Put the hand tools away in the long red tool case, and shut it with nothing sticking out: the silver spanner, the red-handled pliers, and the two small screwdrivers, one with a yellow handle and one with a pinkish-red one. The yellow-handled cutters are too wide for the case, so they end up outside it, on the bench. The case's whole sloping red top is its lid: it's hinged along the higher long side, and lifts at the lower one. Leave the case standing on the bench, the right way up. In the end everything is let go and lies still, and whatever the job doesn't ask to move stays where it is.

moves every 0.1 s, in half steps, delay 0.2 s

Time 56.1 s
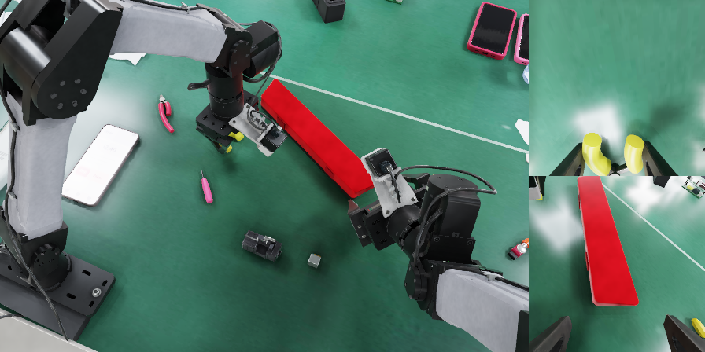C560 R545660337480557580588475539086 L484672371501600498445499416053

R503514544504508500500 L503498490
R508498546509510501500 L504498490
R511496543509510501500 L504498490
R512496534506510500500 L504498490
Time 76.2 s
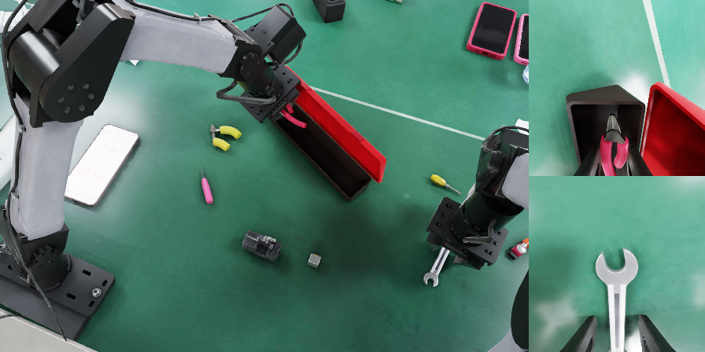C560 R576673316500600499583500444040 L511668386536588530569453556024

hold
hold
hold
hold
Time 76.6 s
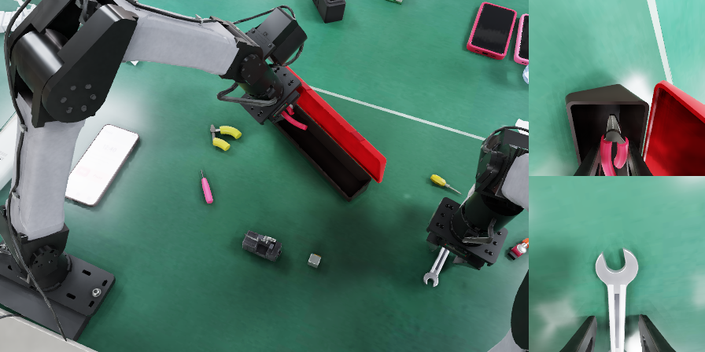C560 R576673316500600499583500444040 L511668386536588530569453555024

R499502498500500500482 L497500499500502500514
R499502498500500500482
R499502498500500500468 L497500499500500500506
R496502500501500502477 L496502500500500500495
R496486500501500502484 L490488496
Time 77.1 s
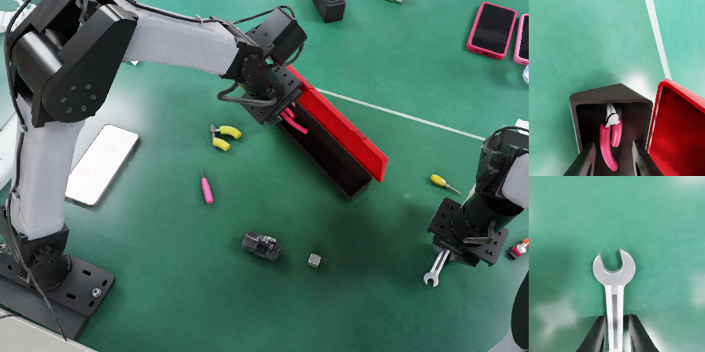C560 R576673316501600499583499444016 L511668386536588530569453554035

R495470498499500503484 L485476489
R486428503499492498484 L459452480503514507500
R476388510500484496490 L434426471508530514500
R460346523504468488490 L407422467517556526505
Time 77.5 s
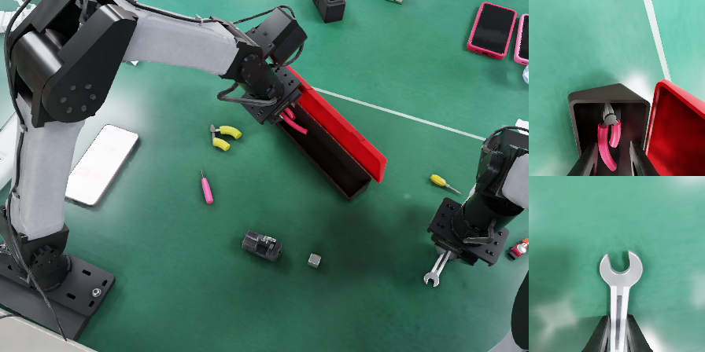C560 R576673315500600497583499444016 L511668386537588531570452553032

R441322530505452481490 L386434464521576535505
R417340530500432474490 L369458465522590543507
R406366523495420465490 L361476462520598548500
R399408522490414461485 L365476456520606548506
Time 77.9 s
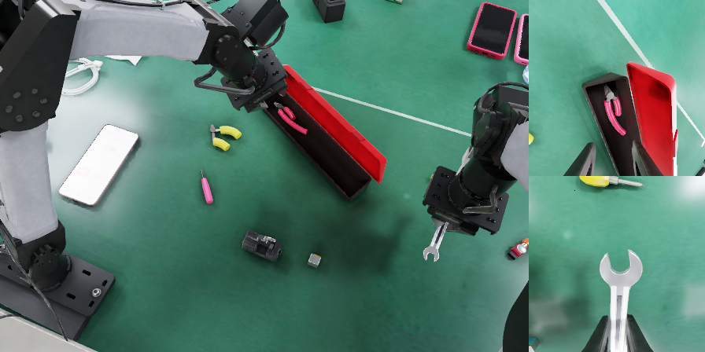C560 R567652325505600505592498462015 L500654383538587531586455522038

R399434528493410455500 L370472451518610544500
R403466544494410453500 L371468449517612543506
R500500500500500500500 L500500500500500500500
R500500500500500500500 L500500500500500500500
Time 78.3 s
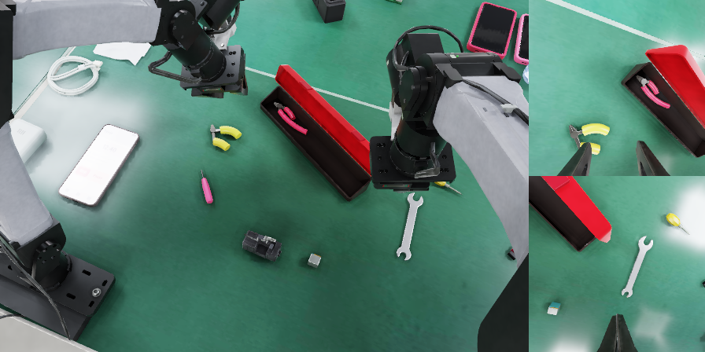C560 R545642331517598511598483507000 L482649381534591525592473472045

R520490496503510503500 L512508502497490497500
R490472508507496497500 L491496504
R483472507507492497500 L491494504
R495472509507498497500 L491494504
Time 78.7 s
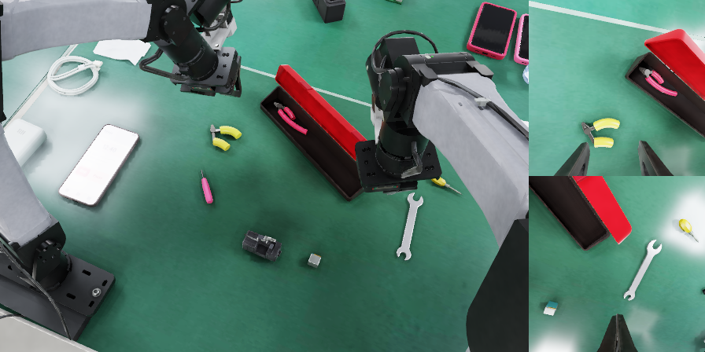C560 R546645330516599507598484507000 L483649381534591525592473471047

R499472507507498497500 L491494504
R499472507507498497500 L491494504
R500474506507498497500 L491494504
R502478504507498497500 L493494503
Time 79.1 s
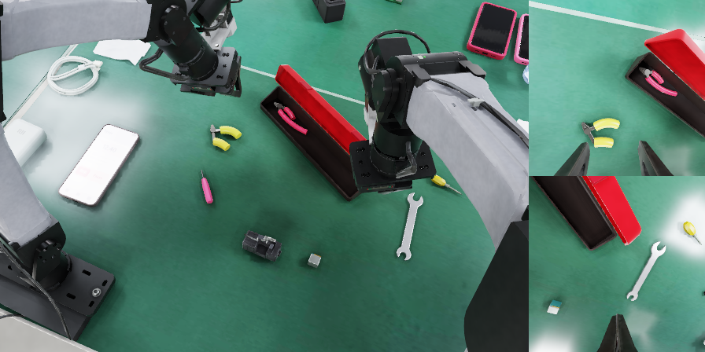C560 R545645331516598508598484507000 L483649381534591525592473471047

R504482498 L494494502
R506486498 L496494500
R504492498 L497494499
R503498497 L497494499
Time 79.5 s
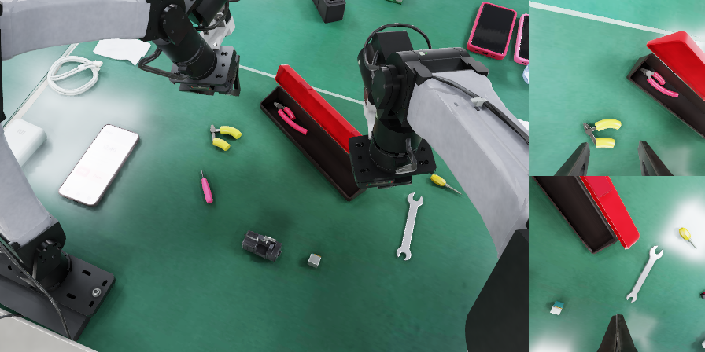C560 R545642332516598511598483508000 L483649381534591525592473472047

L497494499
L497496499
L499496498
hold
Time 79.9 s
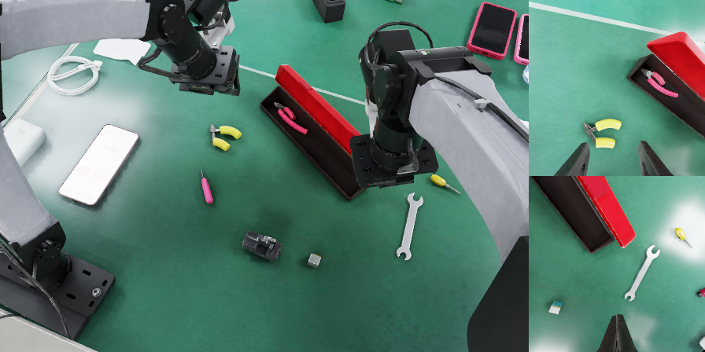C560 R545642331517598511598482507000 L483649381534590525592473472047

hold
hold
hold
hold
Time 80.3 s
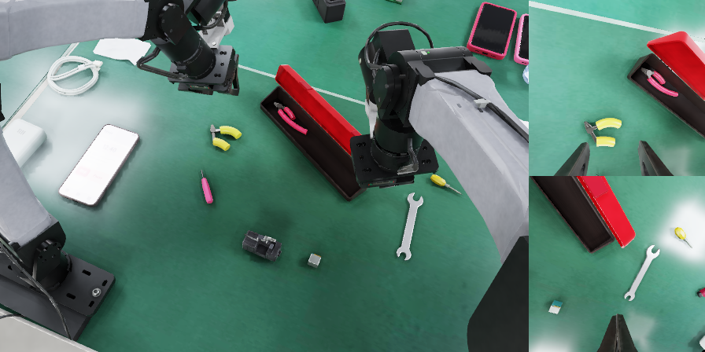C560 R545642331517598511598482507000 L482649381534591525592473472047

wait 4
R512514497497508503514
R523528497497516508510
R545554493493530514524
R561578490489544522516
R571598493490554528525
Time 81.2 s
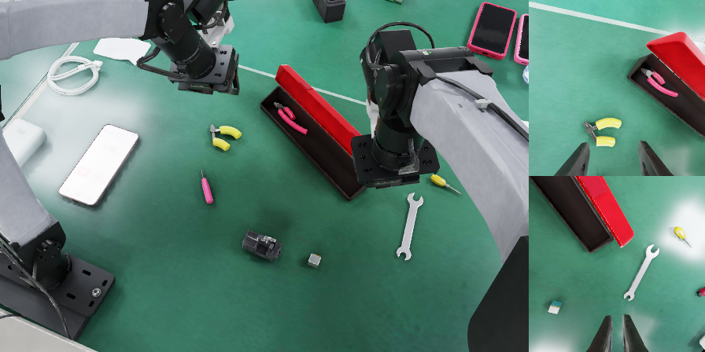C560 R548643330517598509598483504017 L482649381534591525592473472047

R568610498491558532516
R550606501491550530509
R535594505493542526500
R512566508498526520500
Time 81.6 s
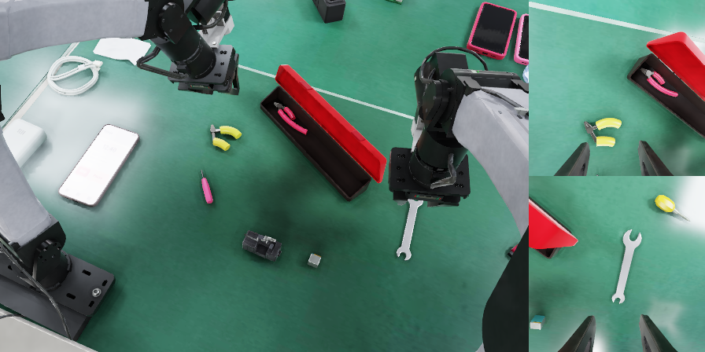C560 R561654328509600501597492478042 L482649381534591525592473472047

R499546507500516515500
R493538505498510512500
R494536500496508510500
R495536498495508509500
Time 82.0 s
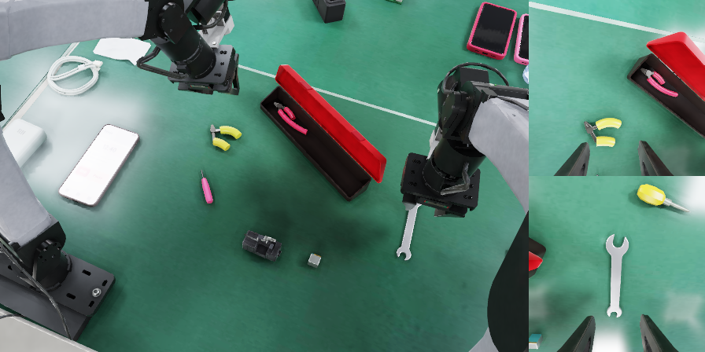C560 R563658329504600502595496470043 L482649381534591525592473472047

R495536498493508509500
R497532497494506507500
R499520498496504506500
R500508500
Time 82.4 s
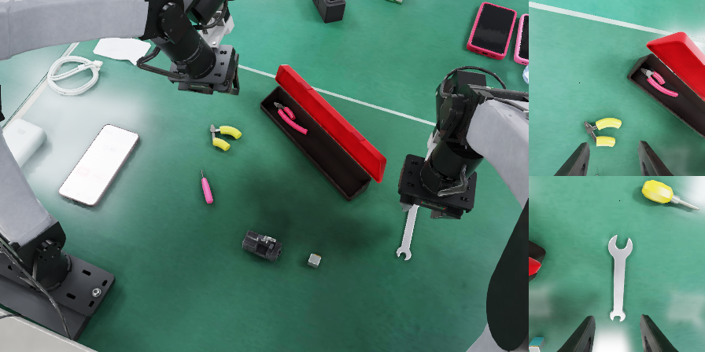C560 R563661329501600499595498468043 L482649381534591525592473472047

hold
hold
hold
hold
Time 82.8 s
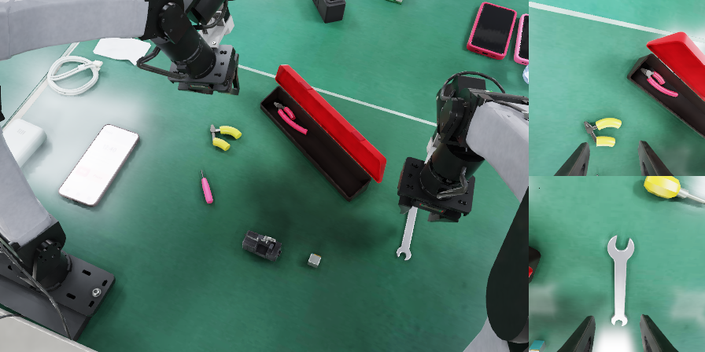C560 R563662329500600499594500467043 L482649381534591525592473472047

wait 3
R502512504501500497500
R503524507504500498500
R506542509
R505556507504502498500
R504552505
R504544505503502497500
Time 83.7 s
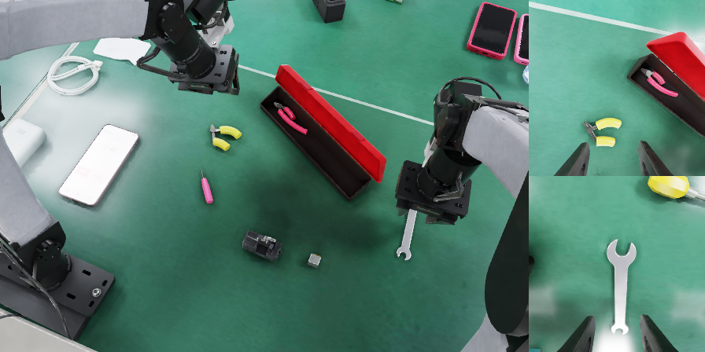C560 R563668329500600499594500467043 L482649381534591525592473472047

R502526506504502498500
R502518504502500499500
R500510500
R501508497
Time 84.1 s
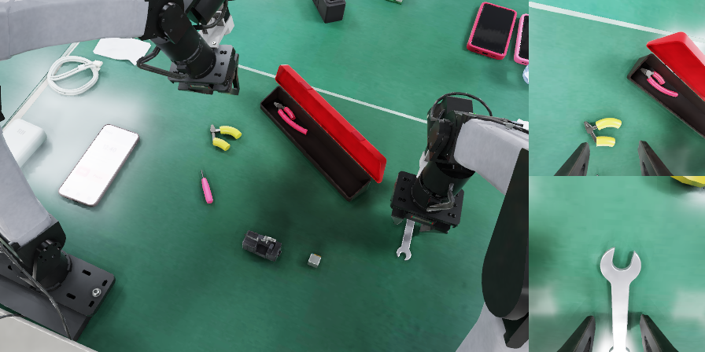C560 R563673329500600499594500466043 L482649381534591525592473472047

R501506497
R501506497
R501504497
R501506497
R501506497
R501504497
R500504496
R500504494
R500504494
R500504494
R500504494
R500504494498500501480
R500504494498500501480
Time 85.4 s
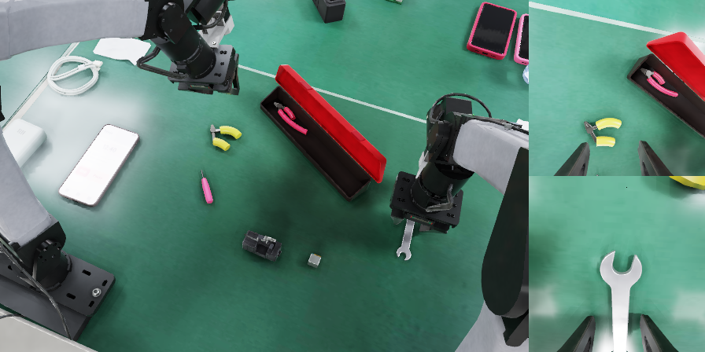C560 R563673329500600499594500466043 L482649381534591525592473472047

R496504495498500501466
R488504498499498503476
R488490498499498503484
R490476497499498503484
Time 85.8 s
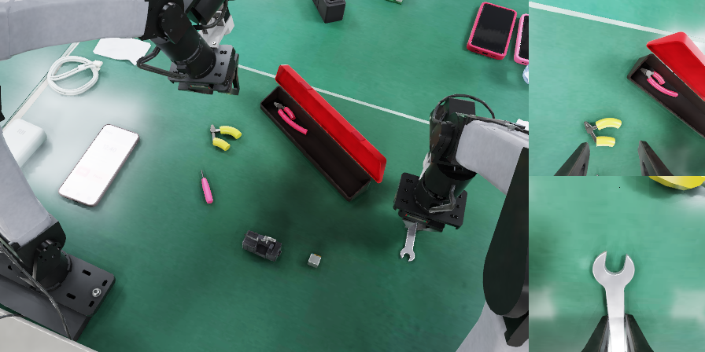C560 R565673329502600499594498465016 L482649381534591525592473472047

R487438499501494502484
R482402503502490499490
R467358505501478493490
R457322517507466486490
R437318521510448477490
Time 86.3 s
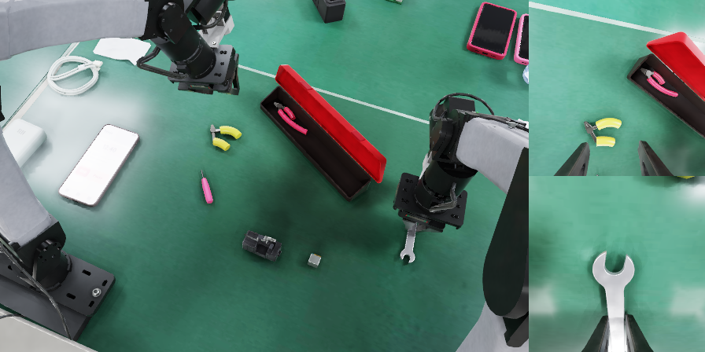C560 R563669328501600496594498467016 L482649381534591525592473472047

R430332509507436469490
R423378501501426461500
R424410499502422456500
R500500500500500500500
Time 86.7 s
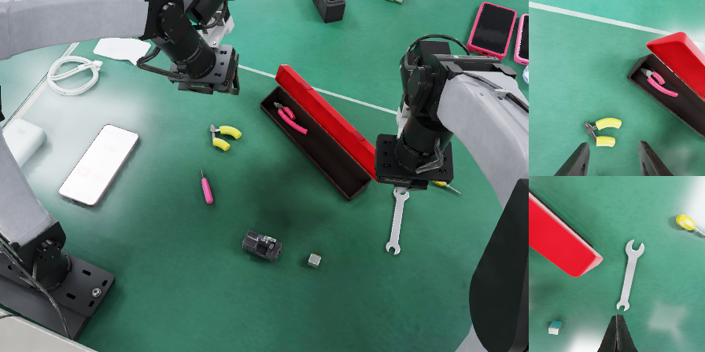C560 R549648335509599504600491496000 L482649381534591525592473472047

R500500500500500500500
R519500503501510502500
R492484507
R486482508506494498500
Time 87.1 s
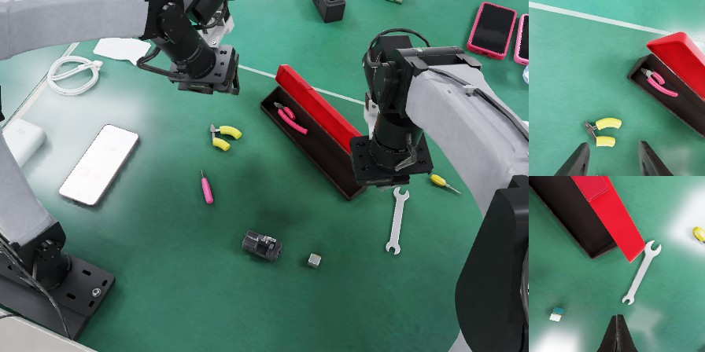C560 R547649333512599503599488505000 L482649381534591525592473472047

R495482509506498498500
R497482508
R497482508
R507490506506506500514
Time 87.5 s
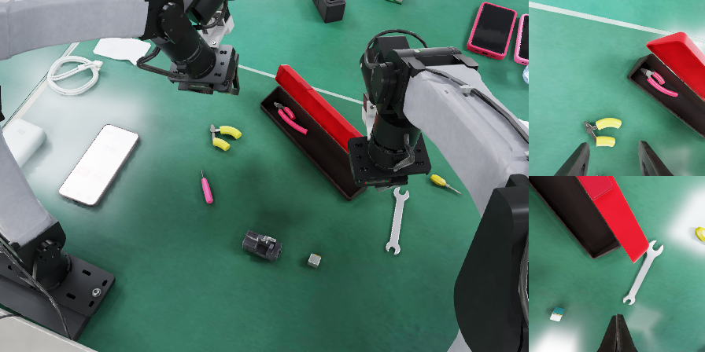C560 R545649333512599503599488507000 L482649381534591525592473472047

R515498505507512501509
R532512498509524507519
R544526491511534511511
R559536485512544514521
R560528493519548516514
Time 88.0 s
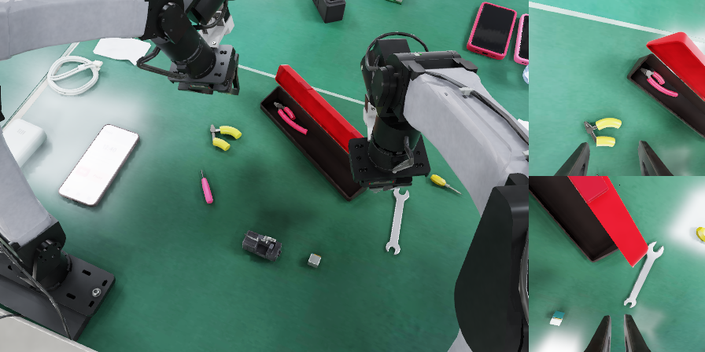C560 R547653332511599502599489500021 L482649381534591525592473472047

R545518503523540514507
R532512511522532512500
R515498515521520509500
R506488515517512506500
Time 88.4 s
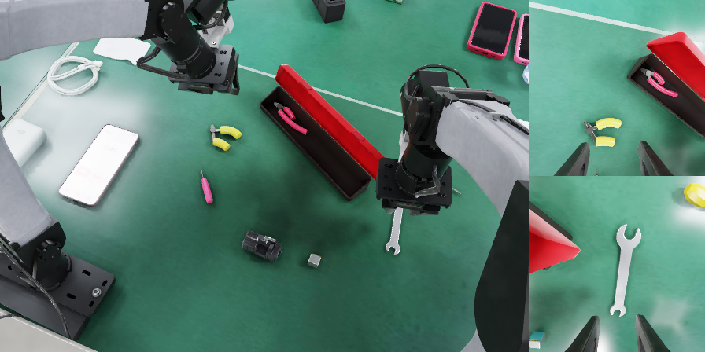C560 R556661329506600502598494479034 L482649381534591525592473472047

R503480514515508505500
R502478510512506504500
R502478506510506503500
R503478503510504503500
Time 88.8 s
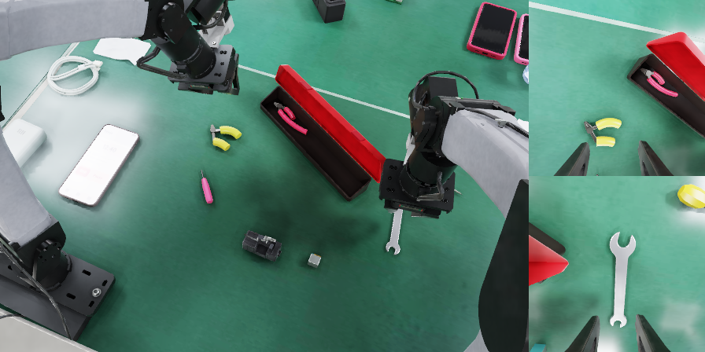C560 R557662330505600505597497476034 L482649381534591525592473472047

R503482503507504501500
R504490500
hold
hold
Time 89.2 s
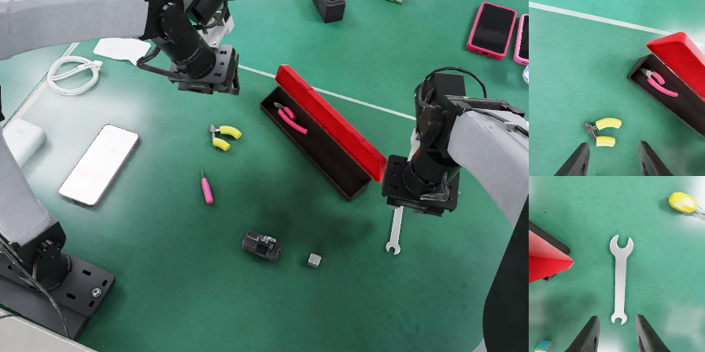C560 R557659331504599509596498474034 L482649381534591525592473472047

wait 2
R499518498494500502500
R500532500491502504500
R503558501489502505500
R504584505489502505500
R504586500488502503500
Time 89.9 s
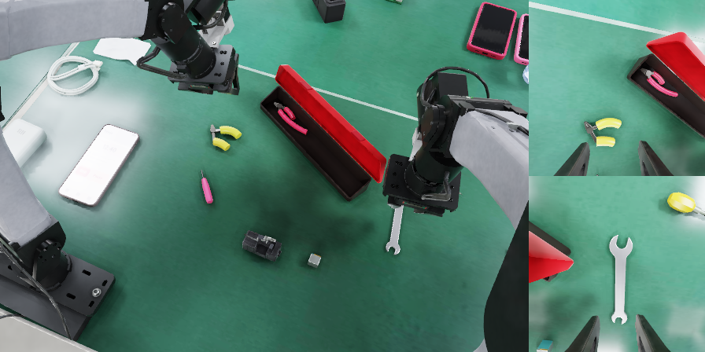C560 R557660331503600508596499473034 L482649381534591525592473472047

R502576499490500502500
R502552506498500501500
R501540508502500499500
R502530506
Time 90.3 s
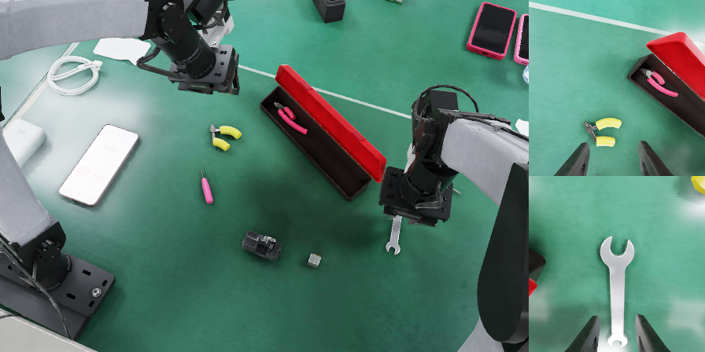C560 R558670331502600505596499472034 L482649381534591525592473472047

R502526504
R500522500
R501522497
R500522494494498500500
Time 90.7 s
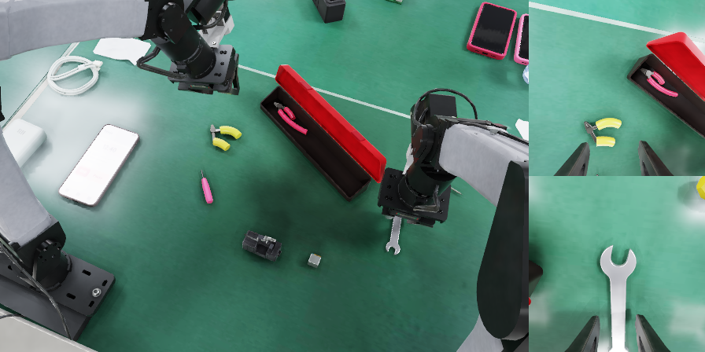C560 R558671332502600507596500471034 L482649381534591525592473472047

R500522494494498500500
R500520494494498500500
R500514496
R499506498
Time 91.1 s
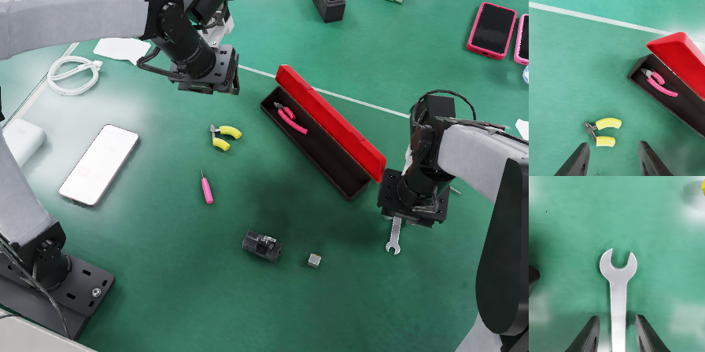C560 R558673331502600506596500471034 L482649381534591525592473472047

R499506498
R499506498
R499504498
R499504498
R499504498
R499506498
R499506498
R499504498
R499504498
R499504498498500501486
R499504498498500501486
R497504499498498501482
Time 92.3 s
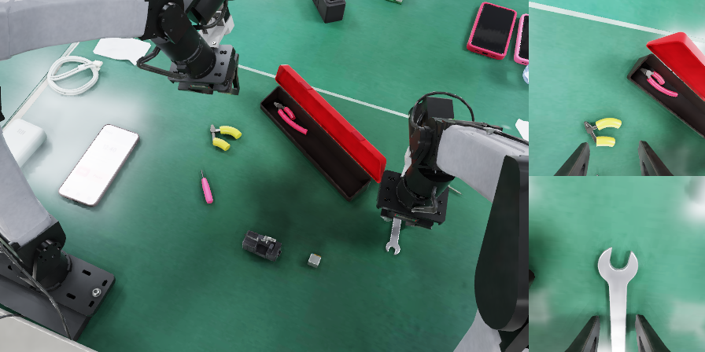C560 R559673331502600505596499471028 L482649381534591525592473472047

R494504500499498503489
R493504499499498503490
R493504499499498503491
R493504499499498503491
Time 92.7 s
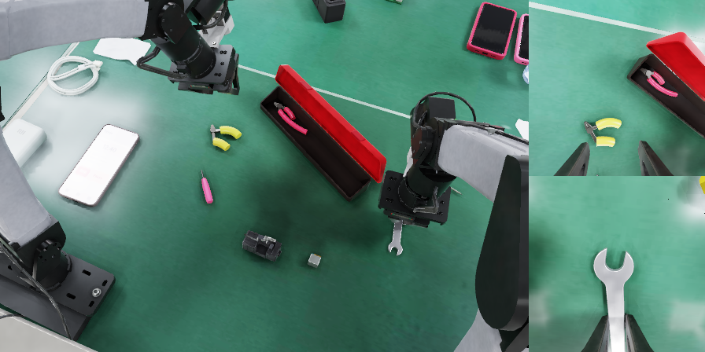C560 R559673331503600505596499471016 L482649381534591525592473472047

R493504499
R493504499
R493504499
R493504499
R493504499
R495504498
R496504500
R495504498
R495504498
R493504499
R495504498
R496504500
R496502500
R493502499
R493500499
R496500500
R496498500
R496496500
R494494500
R494494502
R494494502
R494494502
R494494502
R496494502
R496494502
R496494502
R496494502
R498494501
R500494500
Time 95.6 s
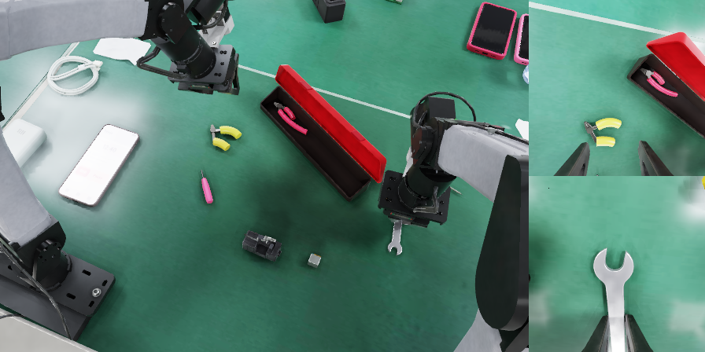C560 R559673331502600506596500471016 L482649381534591525592473472047

R502494499
R503494501
R504494500
R504494500
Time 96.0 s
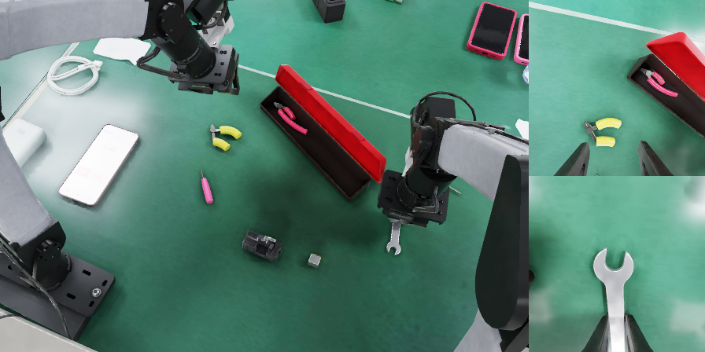C560 R558673331501600505596501471016 L482649381534591525592473472047

R505496502
R505496502
R505496502
R503496503
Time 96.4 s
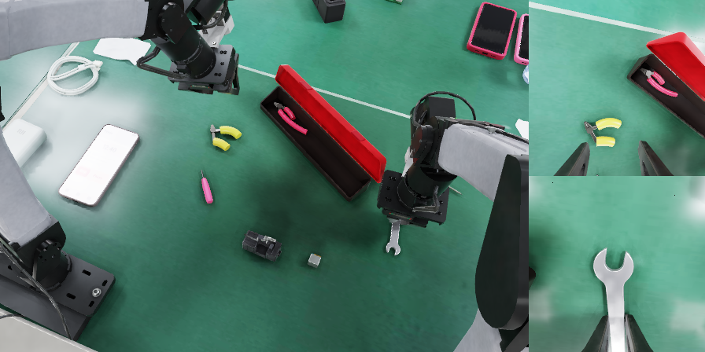C560 R558673331500600505596501471016 L482649381534591525592473472047

R503478503503498497490
R503460503
R503424503504494494490
R503394501505490491490
R498370501506486489490
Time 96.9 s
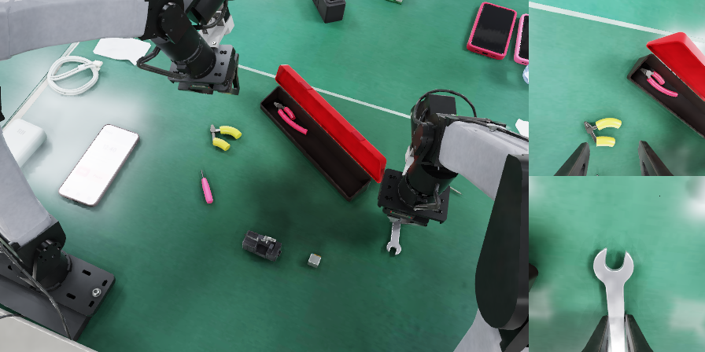C560 R558671331500600503596501472016 L482649381534591525592473472047

R494362496505482487490
R477374492502470480490
R464388485501458471490
R441416487502442462490
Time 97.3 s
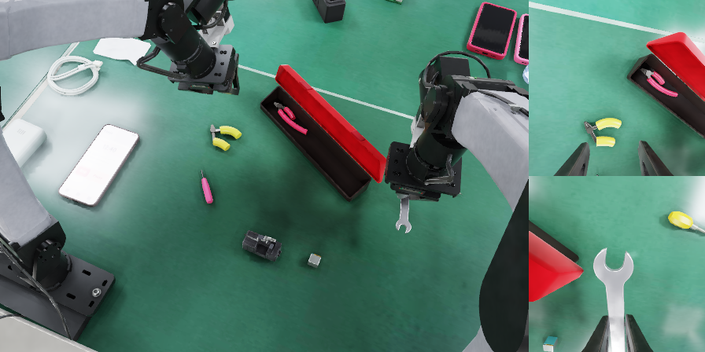C560 R557652335504600509598498480016 L482649381534591525592473472047

R431434494505432455490
R428460508508428451490
R429476522512428450490
R440496544515434453490
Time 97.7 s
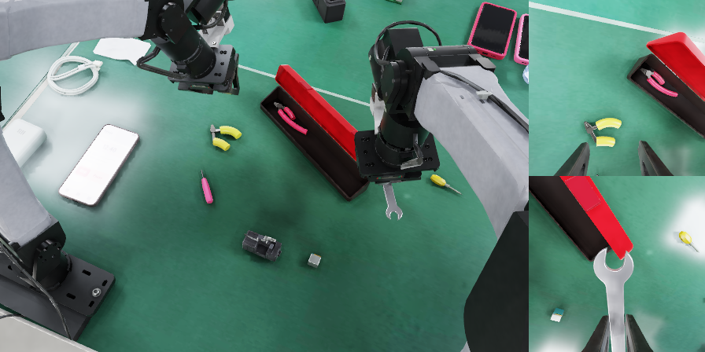C560 R542644334516598512597482515016 L482649381534591525592473472047

R445516566517438456490
R460542588516454465490
R468558602517466472490
R478560606518476480490
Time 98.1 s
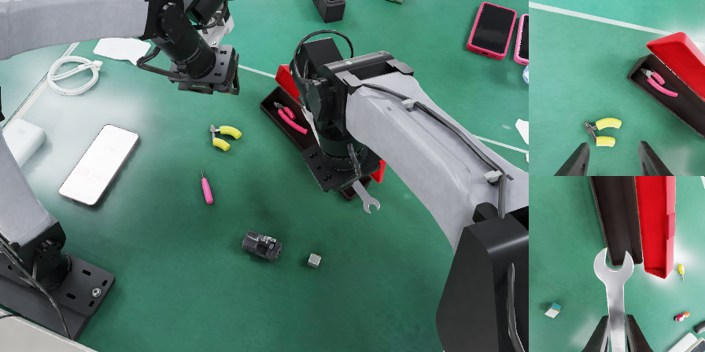C560 R531647337529594520581465547016 L482649381534591525592473472047

R481558607520482485490
R482540589520486490490
R487526574519490492490
R491506553517494495490
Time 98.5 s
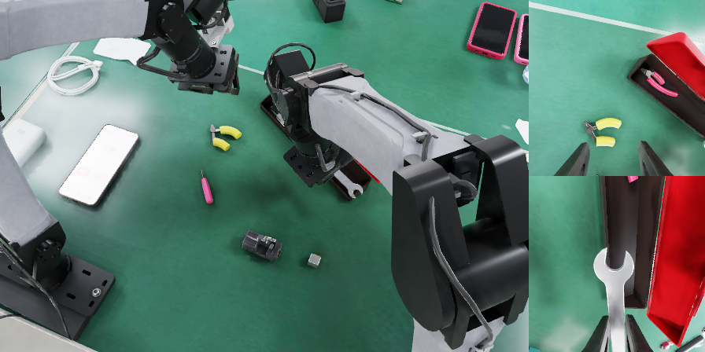C560 R528659349533591524573460555016 L482649381534591525592473472047

R495496541517498495490
R499492530516500496490
R500494526513500495490
R501494523511500495490
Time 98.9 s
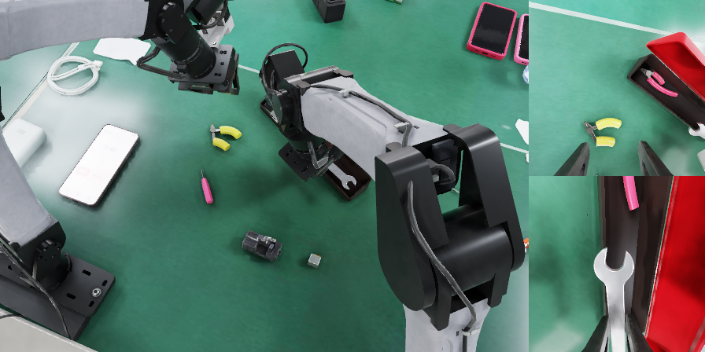C560 R527661352533591527571458556016 L482649381534591525592473472047

R500496522511500495490
R499496520509500496490
R499498513507500497490
R499500507
